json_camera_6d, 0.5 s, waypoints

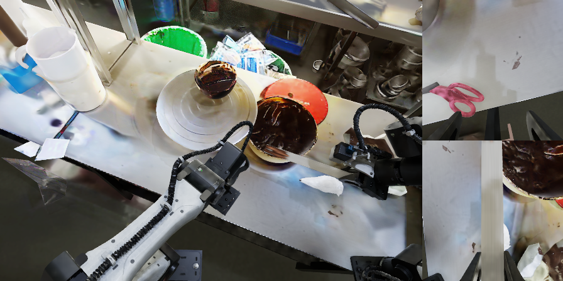R 337 87 598, -36 18 91, 42 -85 33, 25. L 14 142 660, 13 27 96, 80 55 -26, 71. Camera 745, 1 -46 -89
{"right": {"position": [0.337, 0.087, 0.598], "rotation": [-0.834, -0.501, -0.231, 0.416, -0.846, 0.333], "gripper": 0.025}, "left": {"position": [0.014, 0.142, 0.660], "rotation": [0.590, -0.795, 0.143, 0.798, 0.546, -0.257], "gripper": 0.071}}

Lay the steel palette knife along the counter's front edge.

{"right": {"position": [0.305, 0.181, 0.660], "rotation": [-0.755, -0.509, -0.413, 0.358, -0.848, 0.391], "gripper": 0.009}, "left": {"position": [0.014, 0.142, 0.660], "rotation": [0.590, -0.795, 0.143, 0.798, 0.546, -0.257], "gripper": 0.071}}
